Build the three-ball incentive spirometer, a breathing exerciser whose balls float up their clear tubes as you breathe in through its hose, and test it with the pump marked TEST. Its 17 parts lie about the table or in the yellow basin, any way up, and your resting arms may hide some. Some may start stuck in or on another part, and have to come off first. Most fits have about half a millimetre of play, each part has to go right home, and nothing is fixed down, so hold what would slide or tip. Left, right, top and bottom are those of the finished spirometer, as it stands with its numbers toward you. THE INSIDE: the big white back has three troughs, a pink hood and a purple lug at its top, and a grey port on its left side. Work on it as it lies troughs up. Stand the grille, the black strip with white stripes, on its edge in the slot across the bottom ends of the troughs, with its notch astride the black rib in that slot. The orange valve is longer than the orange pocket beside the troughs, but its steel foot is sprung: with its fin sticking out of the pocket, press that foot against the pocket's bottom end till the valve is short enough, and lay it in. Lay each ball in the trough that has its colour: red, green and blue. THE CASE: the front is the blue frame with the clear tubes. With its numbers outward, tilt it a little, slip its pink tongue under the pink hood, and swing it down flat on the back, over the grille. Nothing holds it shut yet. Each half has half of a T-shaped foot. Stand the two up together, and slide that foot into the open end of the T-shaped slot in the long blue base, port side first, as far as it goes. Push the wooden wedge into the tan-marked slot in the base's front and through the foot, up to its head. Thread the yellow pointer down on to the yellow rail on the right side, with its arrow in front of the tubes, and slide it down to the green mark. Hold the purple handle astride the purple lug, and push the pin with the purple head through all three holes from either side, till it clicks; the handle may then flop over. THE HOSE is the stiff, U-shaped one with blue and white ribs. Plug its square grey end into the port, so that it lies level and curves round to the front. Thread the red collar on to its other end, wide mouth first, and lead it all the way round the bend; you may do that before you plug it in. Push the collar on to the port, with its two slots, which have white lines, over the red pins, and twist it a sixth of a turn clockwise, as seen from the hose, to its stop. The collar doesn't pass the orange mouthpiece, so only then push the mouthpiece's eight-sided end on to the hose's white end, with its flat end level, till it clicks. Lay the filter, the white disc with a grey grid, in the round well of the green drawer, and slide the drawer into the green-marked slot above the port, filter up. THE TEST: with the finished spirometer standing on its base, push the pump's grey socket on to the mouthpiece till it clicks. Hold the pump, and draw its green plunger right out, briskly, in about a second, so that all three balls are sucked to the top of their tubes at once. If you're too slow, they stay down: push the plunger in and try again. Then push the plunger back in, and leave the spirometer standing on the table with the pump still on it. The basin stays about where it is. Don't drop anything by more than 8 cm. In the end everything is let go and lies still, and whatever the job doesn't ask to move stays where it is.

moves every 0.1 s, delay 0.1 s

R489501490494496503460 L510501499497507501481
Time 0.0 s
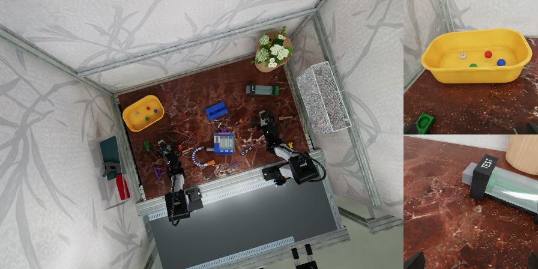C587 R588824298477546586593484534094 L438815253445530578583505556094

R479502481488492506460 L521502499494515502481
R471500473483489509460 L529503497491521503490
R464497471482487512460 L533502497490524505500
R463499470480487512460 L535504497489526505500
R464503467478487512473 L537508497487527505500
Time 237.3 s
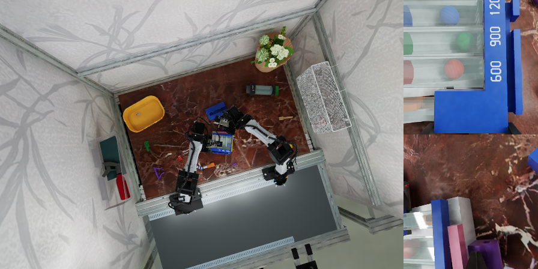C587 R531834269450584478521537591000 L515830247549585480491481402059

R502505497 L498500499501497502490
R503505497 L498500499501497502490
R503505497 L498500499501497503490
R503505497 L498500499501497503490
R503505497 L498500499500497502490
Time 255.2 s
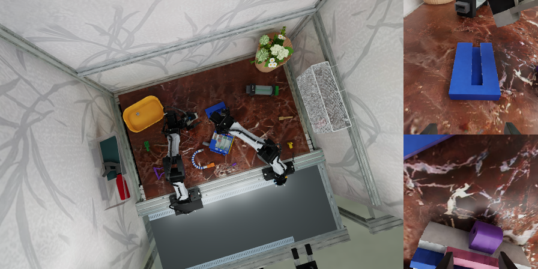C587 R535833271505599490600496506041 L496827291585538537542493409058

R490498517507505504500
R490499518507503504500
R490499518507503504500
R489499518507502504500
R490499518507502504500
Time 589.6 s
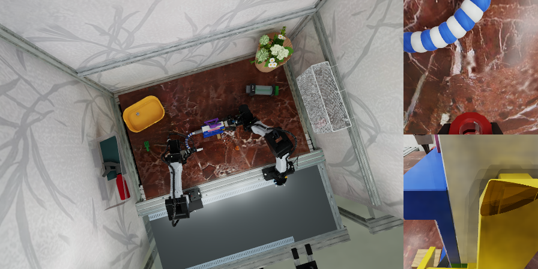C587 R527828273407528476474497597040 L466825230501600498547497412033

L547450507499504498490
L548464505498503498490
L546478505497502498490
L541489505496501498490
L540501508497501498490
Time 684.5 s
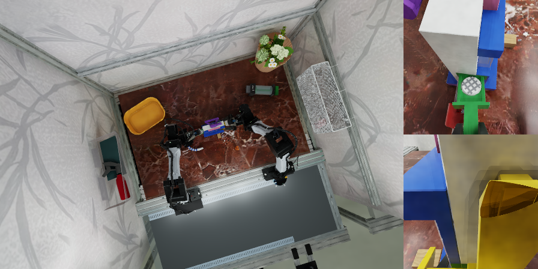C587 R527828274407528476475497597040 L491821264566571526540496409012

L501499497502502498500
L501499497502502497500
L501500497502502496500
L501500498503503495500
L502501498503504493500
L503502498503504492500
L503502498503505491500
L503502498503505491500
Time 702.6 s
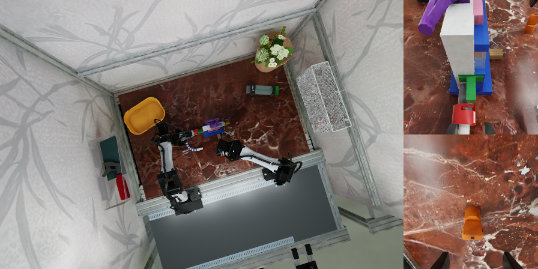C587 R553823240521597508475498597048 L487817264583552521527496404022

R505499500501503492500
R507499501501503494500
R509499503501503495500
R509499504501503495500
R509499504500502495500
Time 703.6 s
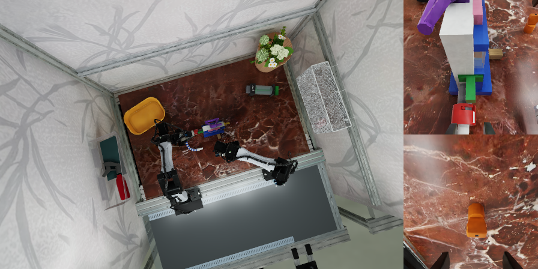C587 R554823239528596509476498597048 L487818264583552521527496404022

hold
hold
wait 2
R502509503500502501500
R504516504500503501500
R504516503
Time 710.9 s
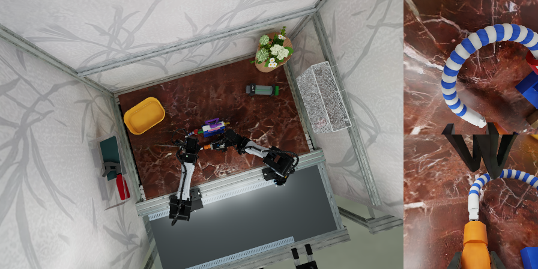C587 R512828243415550483476493597025 L490824239509597522541477588027

R502503500 L491507490483473505500
R502502500 L492507491487480506500
R502502500499501499504 L492506493491487506500
R502502500 L492505495494493506500
R502502500499500499490 L492504499496496506500
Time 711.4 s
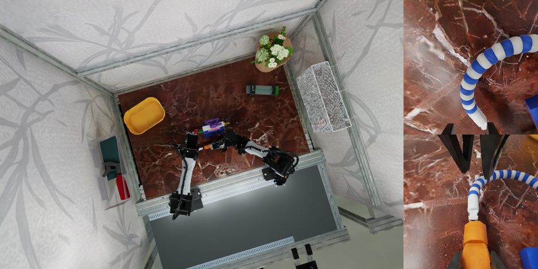C587 R512828243415550483476493597025 L491824237507599510518489598027

R502502500 L492504500497498506500
R501502500 L492504501497499506500
R501502500500500499504 L493504501498499505500
L495503500499500504500
R500501500500500500490 L497501500
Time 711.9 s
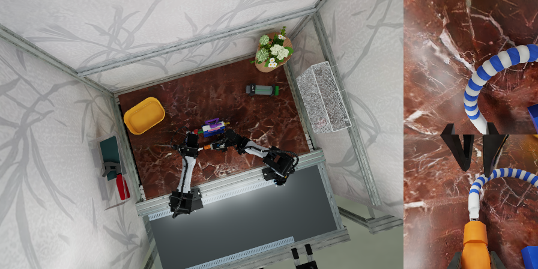C587 R512829243416551482476494597025 L489825237503600507516493598027

hold
hold
R500500501500500500504
hold
R500499501501500500490
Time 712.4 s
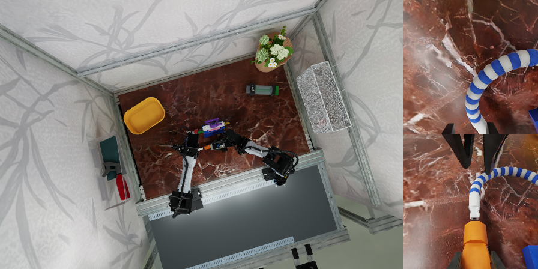C587 R512829243416551482476494597025 L489825237501600507517493598027

L501507501
L501513501500500501500
R500499500500500500504 L501517501
L500514500
R500499500500500501490 L499513499
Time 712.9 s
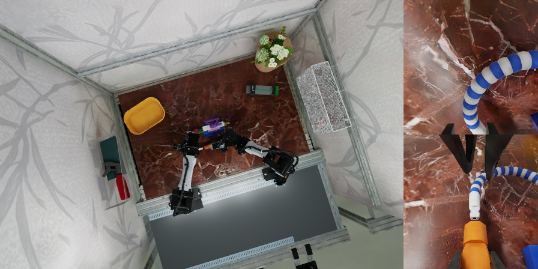C587 R512829243416551482476495597025 L489828237500600506517494598027

L499512500
L499513500
R499499500500500501504 L499514499
L499514499
R500499500500500501490 L499514498
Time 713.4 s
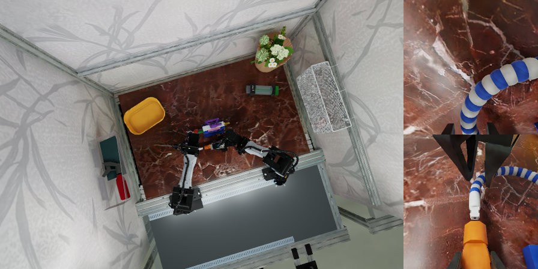C587 R512829243416551482476494597025 L489831238500600507517494598027

L499511498
L499508498
R500501499500500500504 L499506498
L499505498
R501501499500500499490 L499505497
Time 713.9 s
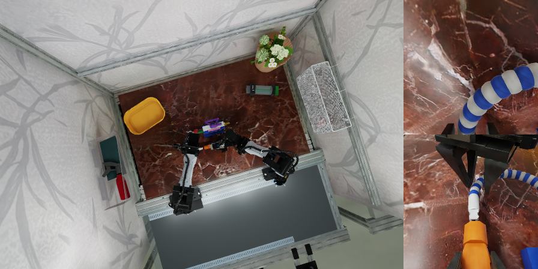C587 R512828243415550482476493597025 L489833238500600507517493598027

R501502500 L499504497
R501502500 L499502499
R501502500500501499504
hold
R501502500500501499490
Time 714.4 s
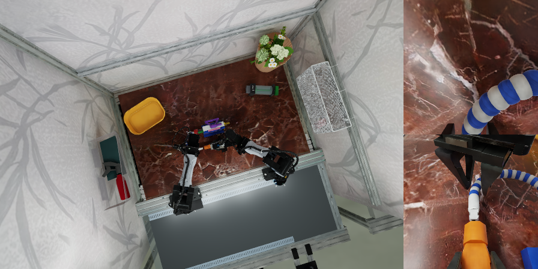C587 R512829243415550482476494597025 L489834237500600507517493598027

hold
hold
R500500501500501499504 L500500500500500500479
L500500499500500500479
R500500500500500500490 L500500500500500500489
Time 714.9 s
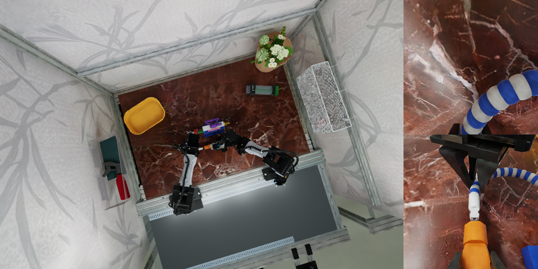C587 R512829243415550483476494597025 L489834237500600507517493598016

L500500500500500500492
L500500500500500500492
L500500500500500500492
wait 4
R498499499
R496500499
R495501499
R493501498501499501490
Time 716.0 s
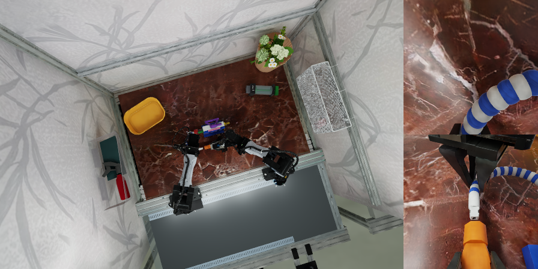C587 R512829242416551483476494597025 L489834237500600507517493598015

R494501500
R494500501
R494498503
R494498503
R494498503
R494497503
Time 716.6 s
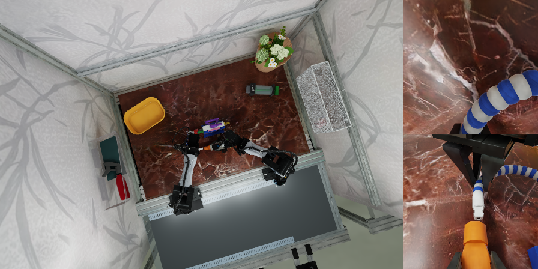C587 R512830241416551482475495597025 L489834237500600507517493598015

R495497503
R496497503
R498498502
hold
hold
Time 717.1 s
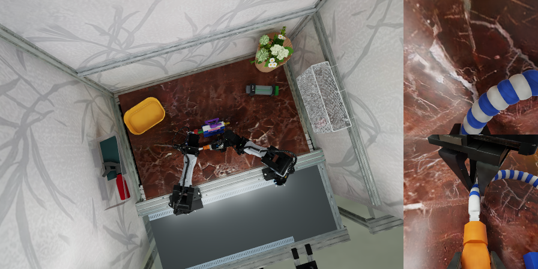C587 R511829242415550482476493597025 L489834237500600507517493598015

hold
R499501499
R498501498
R497501498
R497500499
R497499500
R497499500
R496500499
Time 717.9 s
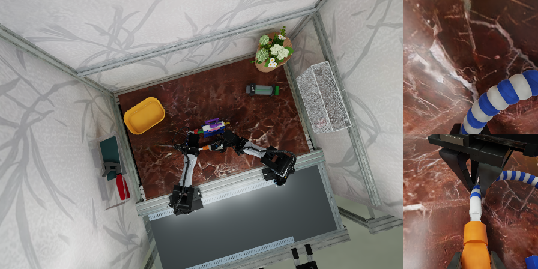C587 R510830242415550482475492597025 L489834237500600507517493598015

R496500499
R497500500
hold
hold
hold
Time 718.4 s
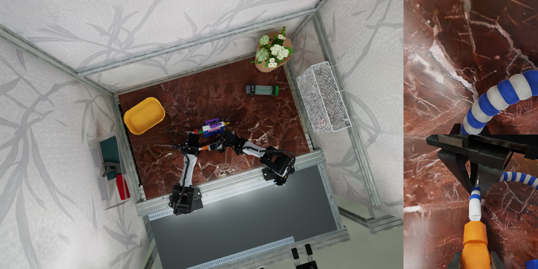C587 R509830242415550482475492597025 L489834237500600507517493598015

hold
R499500500
R499501500
hold
R499502500
R499503499
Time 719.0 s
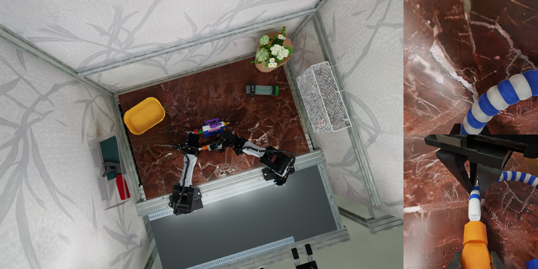C587 R508830242415550482476493597025 L489834237500600507517493598015

R500503499
R500503500500500502490
R500503500500500503490
R501503500499500504490
R502503501499500504490 L502500499
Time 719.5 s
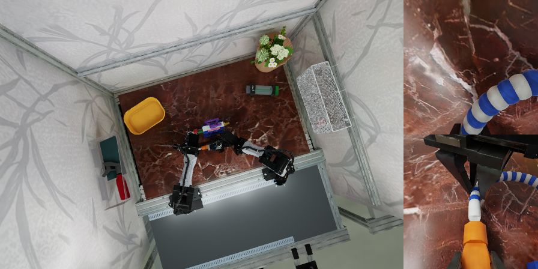C587 R508830242415549482476493597025 L488834238498600507517493598015

R502503500499500505490 L502500499
R503503500498500506490 L503500499
R503503500498500506490 L503500498
R503502500498500506490 L503500499
R503502500499500506490 L502500499
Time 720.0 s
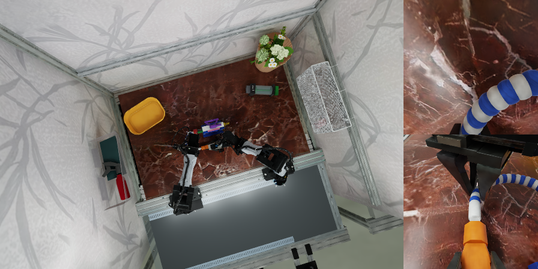C587 R507831242412544481476493597025 L488834238498600508517493598015

R503502500499500506490 L502500499
R503502500499500506490 L502500499
R503502500498500506490 L503500499
R503502500498500506490 L502500499
R503502500499500505490 L502500499
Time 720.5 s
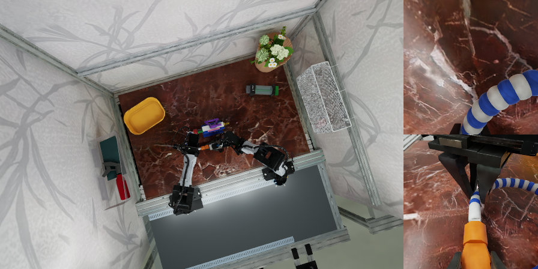C587 R507831242409537480476493597025 L488834238498600507517493598015

R504501501499500504490 L502500499
R505501501 L502500499
R505501501
R504501500
R504501500
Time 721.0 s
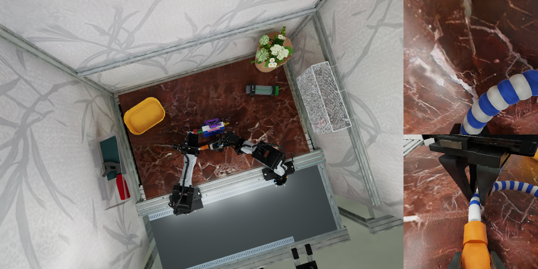C587 R507831242408534480476493597025 L488834238499600507516493598015

R504501500
R503501500
R502501499
R502501498
R501501498
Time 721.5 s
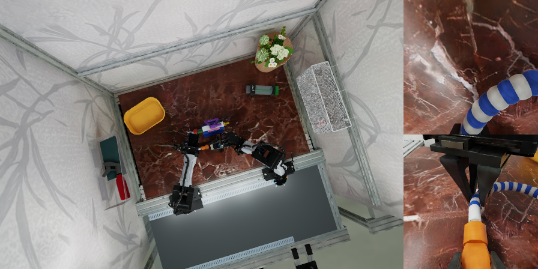C587 R507831242408533480476492597025 L489834237500600507515493599015

R501501498
R501501499
R501501499
R501501499
R501501499
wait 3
R499501498
R497501497499499500490
R494500496499499501490
R493500497
R492500499499499502490
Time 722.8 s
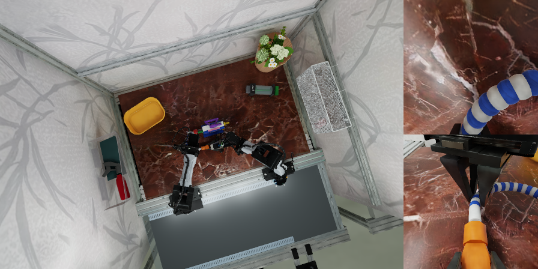C587 R507831241408532480476493597025 L489834237500600507516493598015

R490499499
R489499498500499503490
R488498498500499503490
R489498499
R490497499
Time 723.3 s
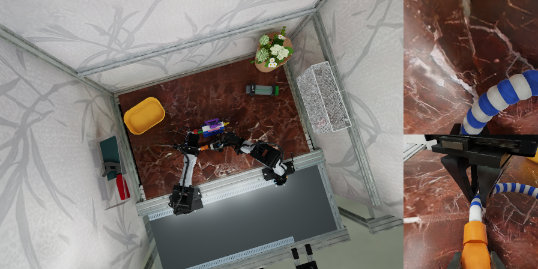C587 R506832241407530478475494597025 L488834237499600507518493598015

R491497499
R491497499
R491497499
R491497499
R491497499
R492497499
R492497499 L502500500
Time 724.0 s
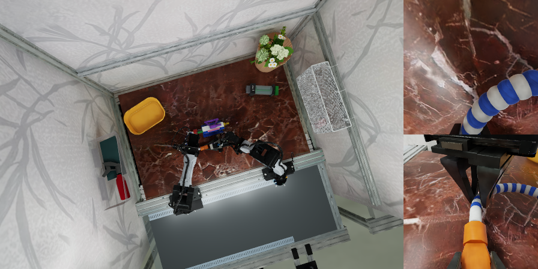C587 R506832241407530477475494597025 L488834237498600507518493598015

R492497499 L502500500
R493497499 L502500500
R493497499 L502500500
R492497499 L502500500
R492497499 L502500500
R493497499 L502500500
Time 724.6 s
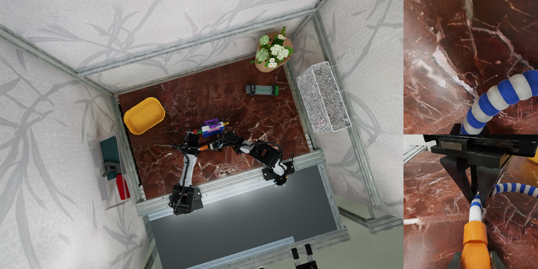C587 R506832241407530477474494597025 L488834237498600507517493598015

R493497499 L502500500
R493497500 L502500501
R491497499 L502500501
R490498499 L502500501
R488498498 L502500501
R487498498502501502490 L502500501
R486499497503502502490 L503500501
R485499497503502501490 L503500501
R486498496503502501490 L504500501
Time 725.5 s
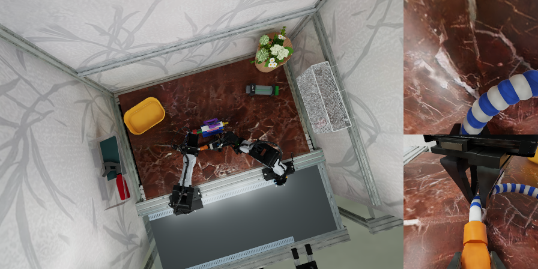C587 R505832241407529476474494596025 L487834237498600507516494599015

R487498496503502501490 L504500501
R487498496503502501490 L505500501
R487498497502502501490 L505500501
R487498496502502501490 L505500501
R487498497502502501490 L505500501
R488498497503502501490 L505499502
R488498497503502500490 L505500501
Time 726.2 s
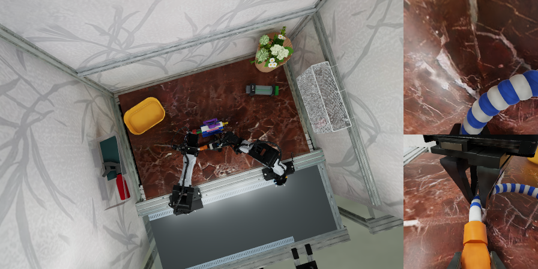C587 R505832241407528476474494596025 L487834237497600506515494599015

R488498497503502500490 L505499502
R488498497503502500490 L505500502
R488498497503502500490 L505499502
R488498497503502500490 L505499502
R488498497503502500490 L505499502
R489497498503501502490 L507500502
R489495499503501504490 L508499503
R488496498503503502490 L509499504
R488496497504504501490 L510499505
R490497499504503498490 L510499506501503499490
R490497498504501497490 L511499506501503499490
R490497498503500498490 L511499507501503499490
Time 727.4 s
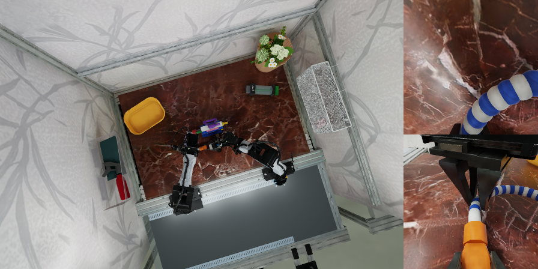C587 R504832241407528477474493596025 L487834237497600506514494599015

R491496498502499500490 L512499507501503498490
R491496497502500502490 L512499507501503498490
R490495497502502503490 L512499507501503497490
R489496498502504502490 L512499507501504497490
R489496498503505500490 L513499507501504497490
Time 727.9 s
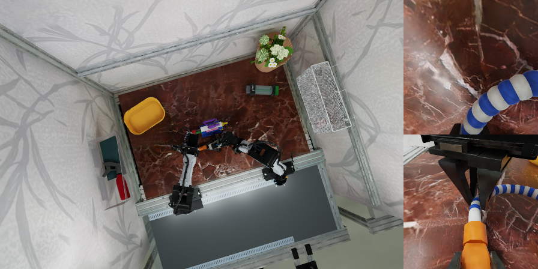C587 R504832241407528476473494596025 L487834237496600506514495599015

R490496498503504499490 L513499507501504497490
R490497498504502497490 L513499507501504497490
R491496499503502499490 L513499507501504497490
R491496499503502500490 L513499507501504497490
R491496499503502501490 L513499507501504497490
R491496499503502501490 L513499507501504497490
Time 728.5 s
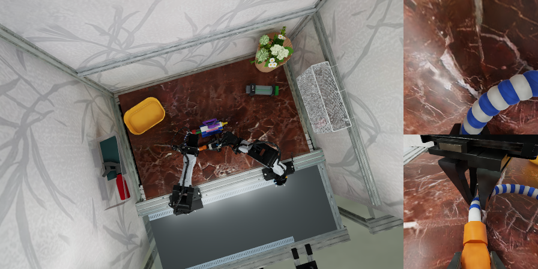C587 R504832241407528476473494596025 L487834237496600506513495599015

R491496499503502501490 L513499507501504497490
R491496499503502501490 L513499507501504497490
R491496499503502501490 L513499507501504497490
R491496499503502501490 L513499507501504497490
R491496499503502501490 L513499507501504497490
R491496499503502501490 L513499507501504497490
R491496499503502501490 L513499507501504497490
R491496499503502501490 L513499507501504497490
R491496499503502501490 L513499507501504497490
R491496499503502501490 L513499508501504497490
R491496499503502501490 L513499507501504497490
R494497500502502500490 L507500504501502498490
R498499500501501500490 L501500501500500500490
R498499500501501500514
R497499500501501500510
R497499500501501500507
R499500503 L495500502501503504490
R500500506 L492500502501504505490
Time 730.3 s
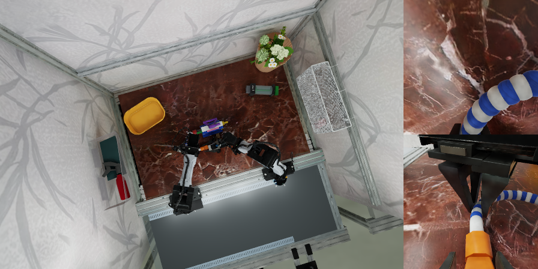C587 R503832239407528475472493596035 L489834236501600505510495599015

R500501506 L492500502501504505490
R500501505 L492500502501504505490
R500501505 L493500502501503504490
R507499506 L495500502501502503490
R514497507 L496500502
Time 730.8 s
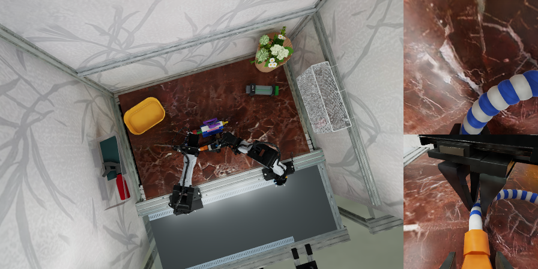C587 R503832240407528475473493596035 L488834236499600505513495599015

R524495507 L497500501
R533490509 L498500501
R537480509 L498500501
R538475508502499502500 L497500500
R532469507501504500464 L495500500
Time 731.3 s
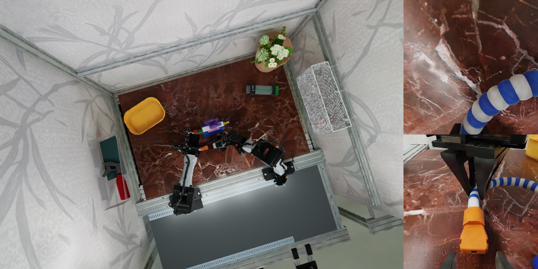C587 R512832243407530478475495597035 L489834237499600506515494599015

R523464501500508498464 L495500500
R514468498498513495485 L496500500
R510476501496519493500 L497500500
R508489502493523490500 L497500500
R509497503492526488500 L497500500
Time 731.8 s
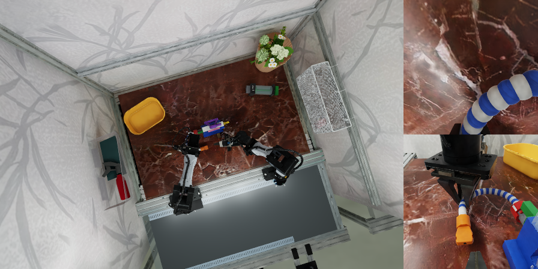C587 R519819246406532491489495599000 L489834237499600506515494599015

R509499507492528488500 L497500500
R510500509493529489500 L498500500
R511503510493529489500
R513507510493530489500
R514509510493530489500
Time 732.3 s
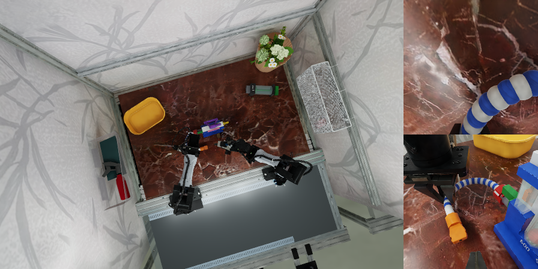C587 R519818247412544516519502598000 L488834237498600506515494599015

R515509511493530489500
R515510512494530490500
R513508513495530491500
R511507513496530492500
R510509512496531492500
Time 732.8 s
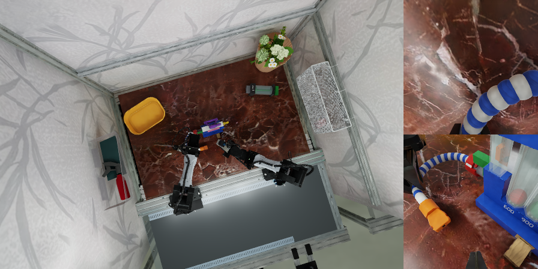C587 R522825249429559538550504587000 L488834237497600506515494599015

R512516512496531491500
R514522511496529490500
R515519510497523491500
R514515508498519493500
R511511507499515496500
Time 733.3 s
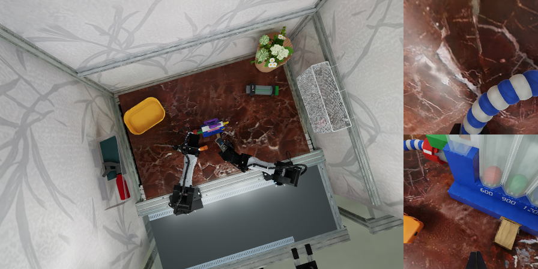C587 R524831252450568553573501568000 L488834237497600506515494599015

R508510504500512497500
R506510503500510497500
R505508503500509497500
R503506503500509498500
R504506503501509498500
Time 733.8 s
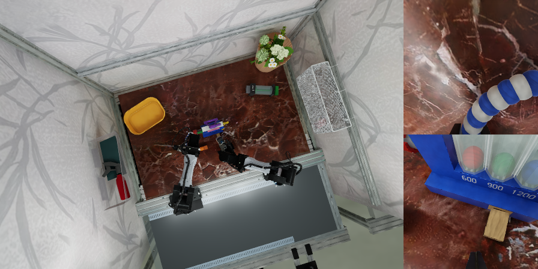C587 R526836253460571557581499558000 L488834237497600506515494599015

R504504502501507498500
R504502502501505498500
R503499502501503499500
R502497502502502499500
R502498502
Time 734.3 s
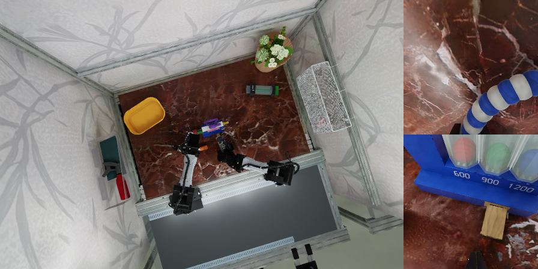C587 R526838253464573558584499554000 L488834237497600506514494599015

R502498502
R502498501
hold
hold
hold
